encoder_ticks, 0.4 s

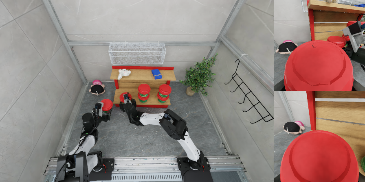R joints 55 132 86 27 37 9, 426 141 113, 92 29 -26, 31 -95 4, 76. L joints 9 62 14 36 30 6, 329 273 160, 91 -36 -18, -37 -93 1, 77. Camera -118 64 879, 64 -1 -77, -1 -100 0
2678,3546,3028,2354,2466,2151,76,2154,2755,2208,2457,2395,2112,77

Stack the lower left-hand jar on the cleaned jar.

2726,3363,2863,2377,2519,2185,35,2038,2829,2244,2554,2238,2080,36
